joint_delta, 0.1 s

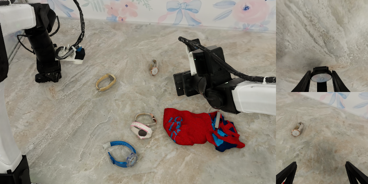R joints 32 93 48 5 17 1, 389 -118 101, 77 15 -62, 31 -94 17, 91. L joints 5 118 89 -60 0 73, 390 341 45, 2 0 -100, -93 -37 -2, 40. Camera -121 -3 674, 60 7 -80, 11 -99 0

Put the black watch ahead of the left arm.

R553574640322481495500 L497523481535499504493
